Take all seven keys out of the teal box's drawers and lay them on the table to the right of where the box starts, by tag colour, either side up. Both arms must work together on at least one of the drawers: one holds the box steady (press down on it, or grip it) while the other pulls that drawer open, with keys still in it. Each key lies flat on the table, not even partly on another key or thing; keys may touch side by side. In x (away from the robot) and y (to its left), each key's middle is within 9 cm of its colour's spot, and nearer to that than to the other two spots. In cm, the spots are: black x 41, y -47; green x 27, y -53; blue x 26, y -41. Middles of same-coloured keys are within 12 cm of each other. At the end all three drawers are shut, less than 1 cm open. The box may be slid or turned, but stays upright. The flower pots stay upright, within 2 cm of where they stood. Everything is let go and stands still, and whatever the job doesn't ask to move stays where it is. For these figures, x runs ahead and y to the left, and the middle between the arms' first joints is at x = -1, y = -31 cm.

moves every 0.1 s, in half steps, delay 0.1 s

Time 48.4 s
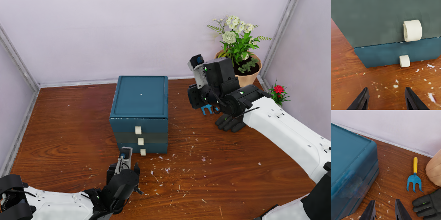C549 R522627383465559573589497546025 L470681343507545589599506489052

R443484469485482493500 L539500530517482488500
R427480467483478492500 L547512536517484491500
R442484471486482495500 L538506528515488493500
R443494469487482493500 L520488520513490491500
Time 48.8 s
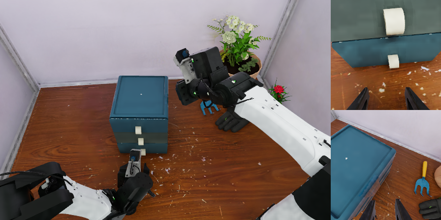C549 R511622379459562567584497554025 L477686345504542591600506493052

R439504468485482493500 L507476513511490491500
R423504469485478493500 L503478510509490491500
R436506472487482493500 L503482508509492493500
R448514473489484493500 L501486506507494495500
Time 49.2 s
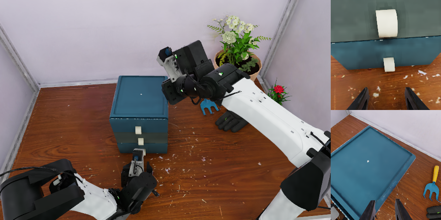C549 R500620376454567559578498563025 L478686346503540592600504495052

R460516478491488493500 L501486506506494497500
R460518480492488495500 L502490504506494497500
R463516485492488495500 L500490504504494498500
R469512485494490497500 L500490504504494498500
